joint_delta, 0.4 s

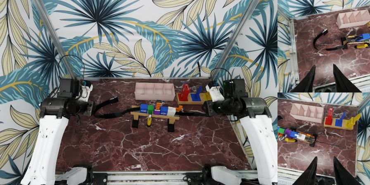R joints 0 65 82 -73 -4 -7, 266 -287 284, 54 9 -84, 16 -99 -1, 37. L joints -2 66 82 -71 6 7, 269 280 286, 55 -11 -83, -20 -98 0, 43. Camera -116 55 865, 63 -1 -77, -1 -100 1

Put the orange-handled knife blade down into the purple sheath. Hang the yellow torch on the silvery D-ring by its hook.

R499500501506498498500 L500500500500500500501
